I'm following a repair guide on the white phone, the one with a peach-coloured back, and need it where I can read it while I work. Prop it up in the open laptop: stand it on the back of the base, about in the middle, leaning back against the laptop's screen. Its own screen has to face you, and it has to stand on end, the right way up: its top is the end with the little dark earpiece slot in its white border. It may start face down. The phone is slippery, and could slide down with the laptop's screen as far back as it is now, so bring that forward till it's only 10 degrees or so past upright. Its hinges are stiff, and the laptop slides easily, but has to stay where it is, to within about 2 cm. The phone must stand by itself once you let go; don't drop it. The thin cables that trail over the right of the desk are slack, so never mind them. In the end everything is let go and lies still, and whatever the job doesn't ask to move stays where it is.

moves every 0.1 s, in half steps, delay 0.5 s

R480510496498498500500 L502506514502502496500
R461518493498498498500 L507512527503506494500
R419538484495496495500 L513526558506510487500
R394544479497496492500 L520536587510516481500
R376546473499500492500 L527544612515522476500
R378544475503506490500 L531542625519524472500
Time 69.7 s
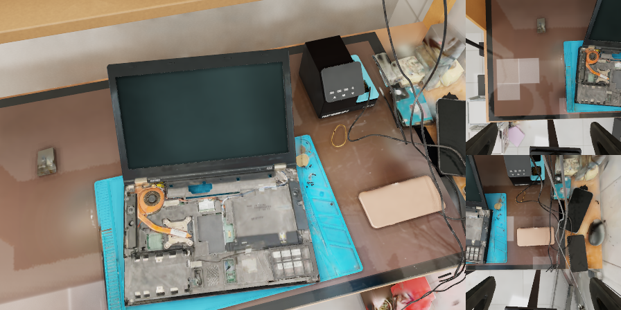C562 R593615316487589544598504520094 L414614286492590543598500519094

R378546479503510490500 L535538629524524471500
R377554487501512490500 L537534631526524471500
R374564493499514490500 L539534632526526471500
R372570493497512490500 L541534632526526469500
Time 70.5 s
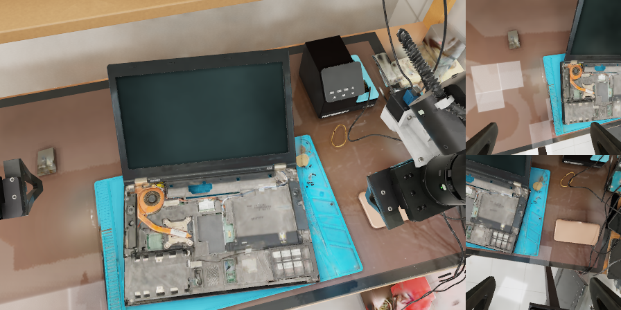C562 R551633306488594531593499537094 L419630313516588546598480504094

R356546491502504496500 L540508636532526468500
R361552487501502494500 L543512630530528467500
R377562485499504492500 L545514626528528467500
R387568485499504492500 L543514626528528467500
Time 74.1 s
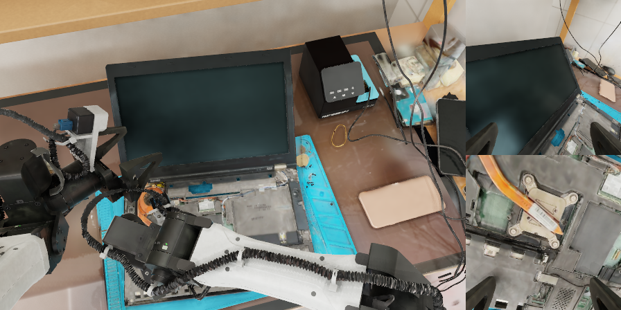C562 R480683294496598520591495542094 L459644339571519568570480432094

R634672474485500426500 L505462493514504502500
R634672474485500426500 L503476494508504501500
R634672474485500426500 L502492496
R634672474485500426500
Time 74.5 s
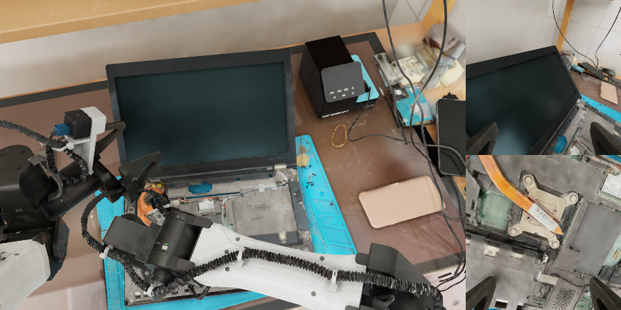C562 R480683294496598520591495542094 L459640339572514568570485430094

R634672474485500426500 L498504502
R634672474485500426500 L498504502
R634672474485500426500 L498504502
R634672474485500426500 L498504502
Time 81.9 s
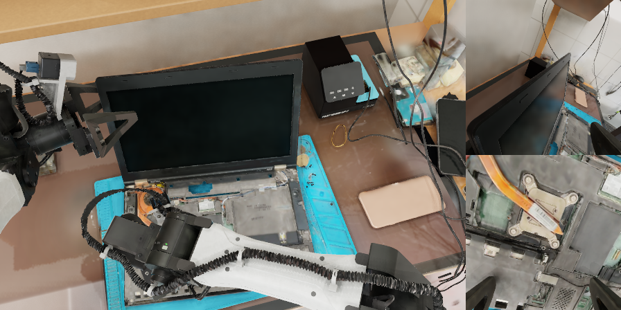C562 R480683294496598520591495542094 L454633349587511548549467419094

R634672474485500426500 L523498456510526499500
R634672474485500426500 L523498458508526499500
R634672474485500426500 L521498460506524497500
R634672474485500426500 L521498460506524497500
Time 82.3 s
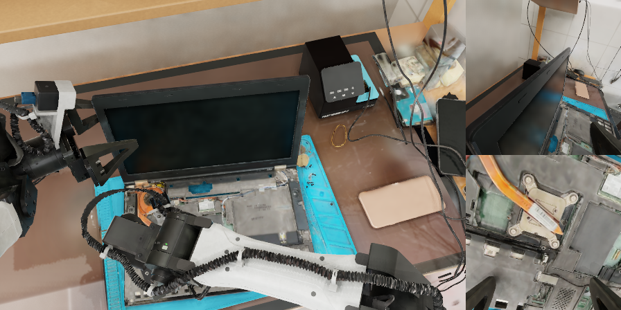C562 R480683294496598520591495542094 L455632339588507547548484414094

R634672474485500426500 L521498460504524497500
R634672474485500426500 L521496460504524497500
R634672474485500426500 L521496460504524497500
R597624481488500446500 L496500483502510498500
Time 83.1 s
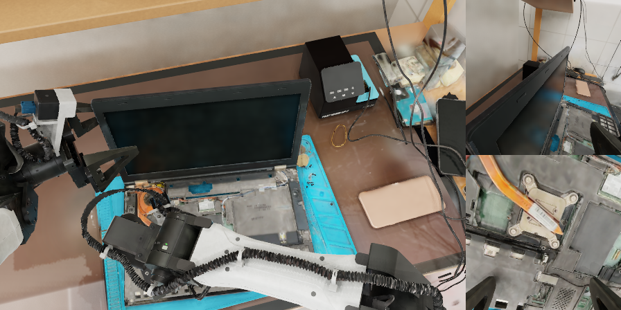C562 R480683294496598520591495542094 L455632339588507547548487413094

R546394487499504494500 L412500457495474509500
R589374500496524498500 L455494418492474515500
R621356516495544505500 L489502392488474519500
R659382537495566509500 L508514380482474518500
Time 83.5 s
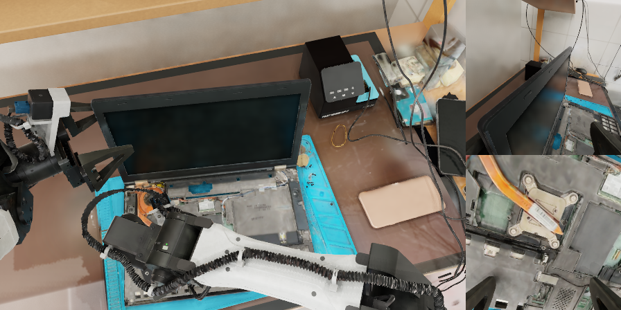C562 R480683294496598520591495542094 L449631340585507552552488416094

R679424554491582507500 L508524380480472518500
R681466556489590507500 L501534387476470515500
R667484554489590509500 L499538393474470513500
R655484551492588513500 L497542421475476509500
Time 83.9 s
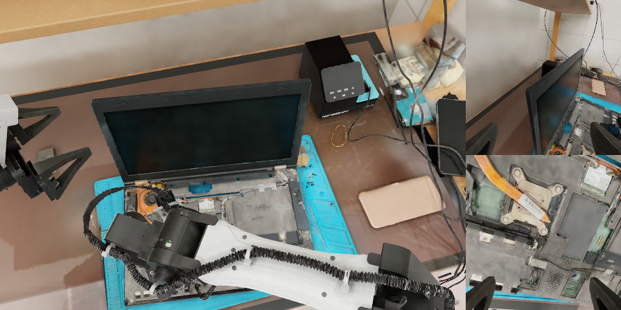C562 R485676293498598519592494538094 L438624331577510562563494423094

R647476550496586518500 L495548443475482505500
R645476550498584518500 L493556473474490499500
R643482547498582518500 L491560489476494495500
R641490547498576516500 L492554497479496493500
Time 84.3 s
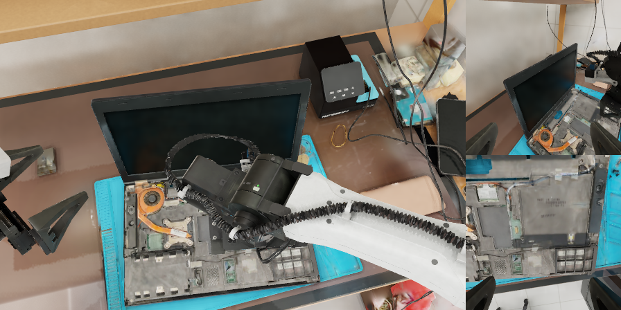C562 R515666303503599514600498494094 L441617309565519574575504434094

R640498543498572514500 L494546499485498494500
R636502542498568514500 L494542501487498494500
R632504540499566512500 L494540501487498494500
R630506540501562512500 L494534501489498495500
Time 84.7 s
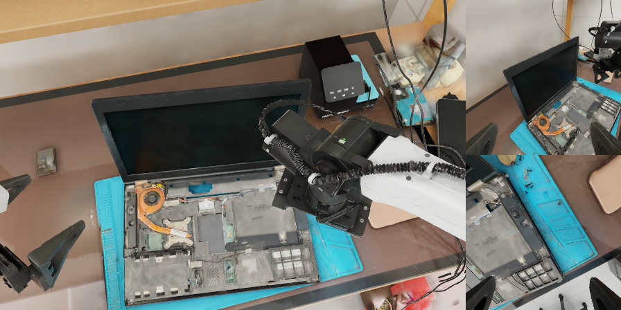C562 R535665311502599511590503456094 L441617302559524577579505438094

R628508539501560512500 L494524501492500497500
R615524534501554510500 L498514502
R601542530499548510500 L500504502
R565570516497532508500
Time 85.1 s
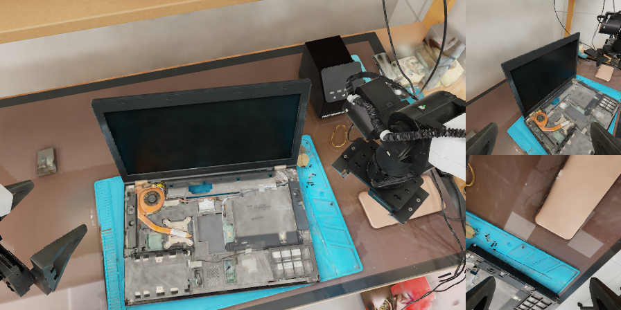C562 R561667322500600508562506421094 L441620301558527577579502439094

R537592506493520505500
R512586497494510503500
R504568500496506503500
R504538502
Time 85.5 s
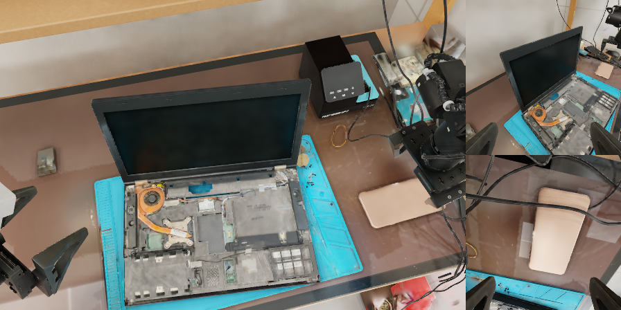C562 R579669330498599510537510408094 L440623302558529576580498439094

R504520500
R507512495
R507512489494504499500
R508512485492504499500
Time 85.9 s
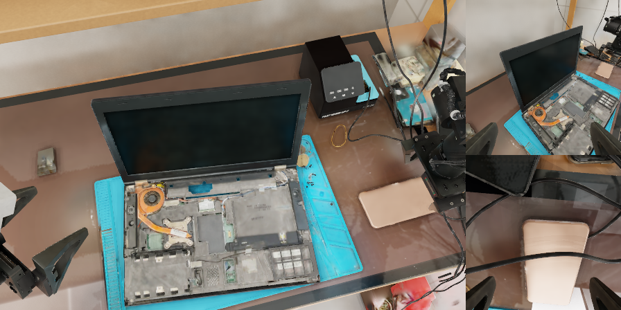C562 R585682331496600509527509404094 L440624302558529576580498439094

R508512483492504499500
R508512485492504499500
R506510487494504499500
R503506490
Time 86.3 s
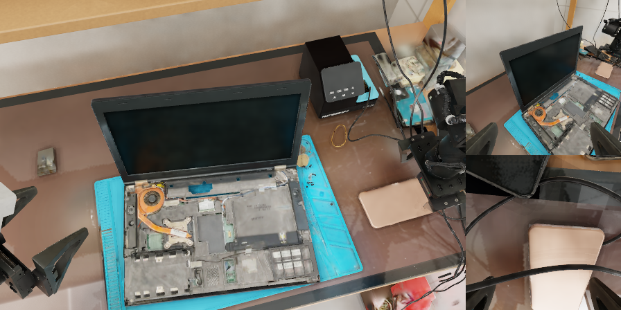C562 R585683333496599512527512405094 L440624302558529576580498439094

R501502492
R501500494
R501498494
R500498496
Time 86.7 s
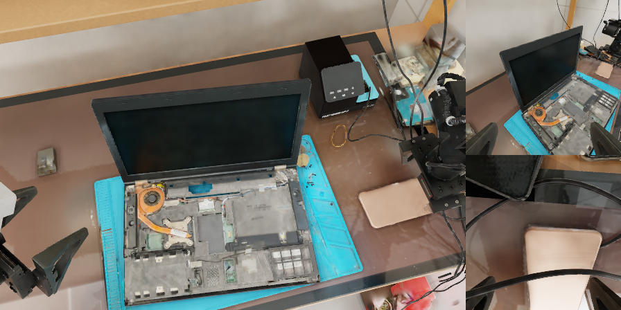C562 R586685333496599510525511404094 L440624302558529576580498439094

R500498496
R500498496
R500498496
hold
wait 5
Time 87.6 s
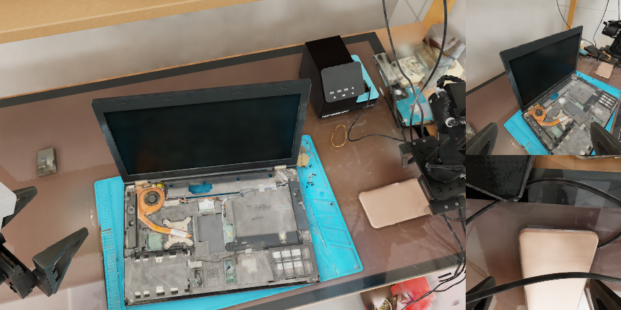C562 R586685332496600509525510404094 L440624302558529576580498439094

hold
R502508496498502500500
R505516491494504499500
R505526489492504499500
R505532489490504499500
R505536489488502499500
R505534491490502499500
R505524495494502499500
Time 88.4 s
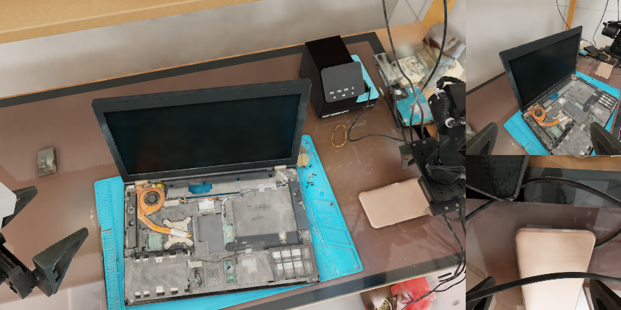C562 R586685331496600508524508403094 L440624302559529576579498439094

R504516498
R504512500
R504510502
R504510502
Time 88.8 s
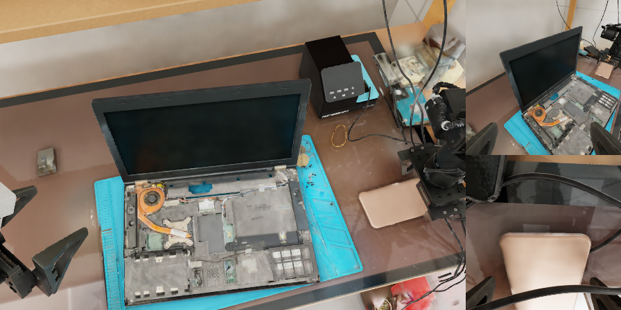C562 R586688329497600504524505403094 L440623302559529576579498439094

R503510504
R502510504
R502506504
R502506504
R502506504500500500460
R500506504500500500460
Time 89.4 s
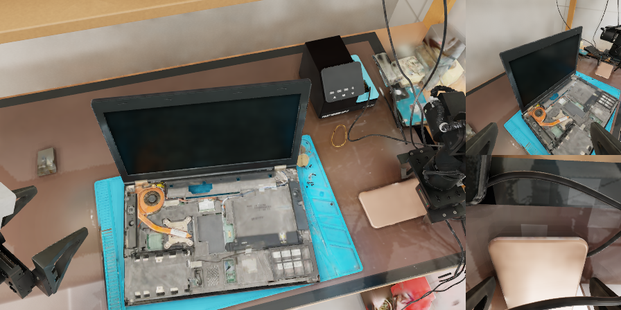C562 R586690328497600502523503403094 L440623302559529576579498439094

R500506502498500500460
R500506502498500500460
R500506502498500500460
R500504502
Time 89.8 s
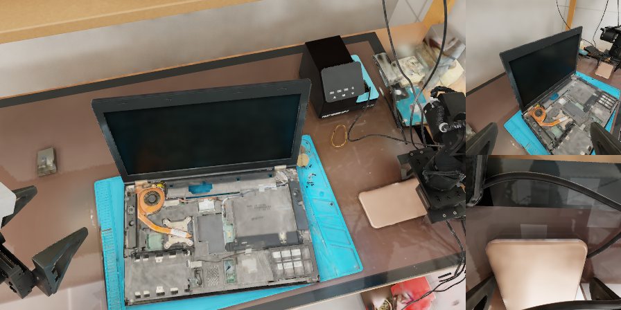C562 R587690328497600502523503403077 L440623302559529576579498439094

R500504502
R500482502
R500460502
R500418502
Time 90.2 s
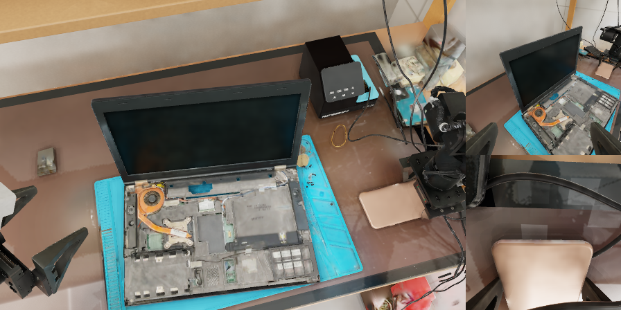C562 R587690328497600502523503403077 L440623302559529576579498439094

R499376506502498500490
R485344504513490506490
R472324495523480509490
R454328478532464516490
R435342474538452521490
R419368472544440523490
R409390469545434526490
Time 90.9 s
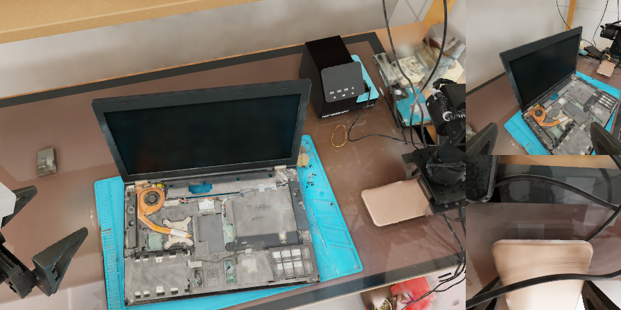C562 R587682329497600499523500403077 L440623302559529576579498439094

R409408465547432528490
R410412475551432528490
R407406485557430531490
R402398494562430534490
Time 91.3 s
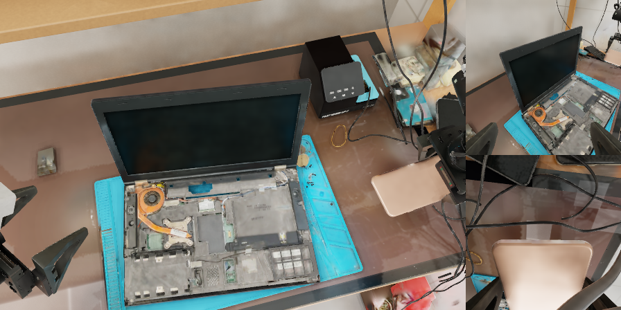C562 R582661327491599514536517408077 L440623302559529576579498439094

R400394494566430534490
R398392492568428534490
R398392490570428535490
R398392490572428535490
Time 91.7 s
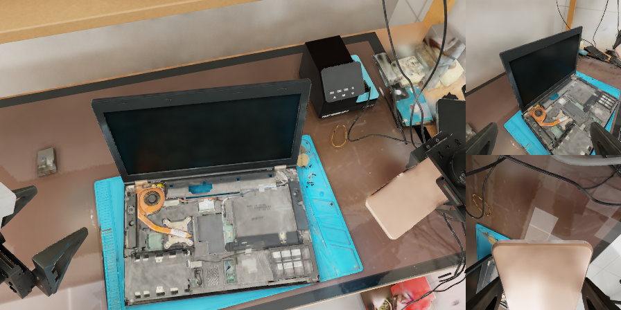C562 R573653318476595522557532424077 L440623302559529576579498439094

R400394490574430537490
R403392488576430537490
R405390487580430538490
R405388487584430538490
